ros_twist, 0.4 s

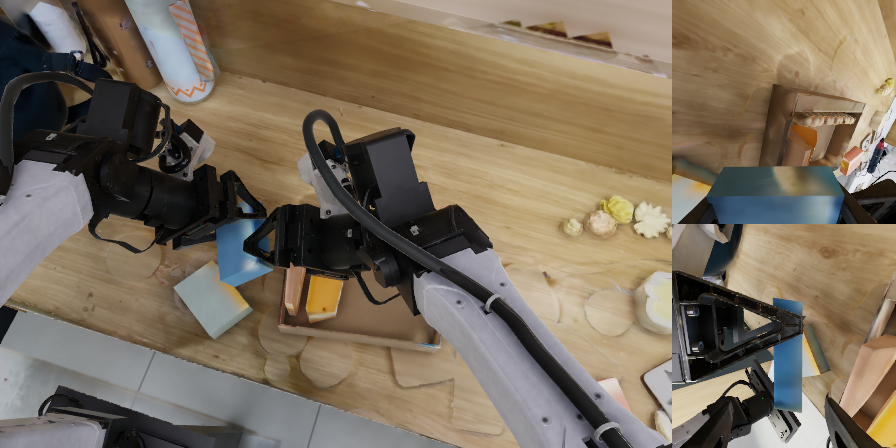R 274 121 148, -11 79 -60, 28 -56 -78, 65. L 308 187 109, 27 -55 -79, 36 -70 61, 68. Camera 110 -4 704, 36 11 -93, 29 -96 0

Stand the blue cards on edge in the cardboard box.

right_twist: {linear: {x: -0.005, y: 0.009, z: -0.025}, angular: {x: -0.06, y: 0.02, z: 0.00}}
right_gripper: {position: 0.064}
left_twist: {linear: {x: 0.000, y: 0.000, z: -0.001}, angular: {x: -0.01, y: 0.01, z: 0.00}}
left_gripper: {position: 0.027}
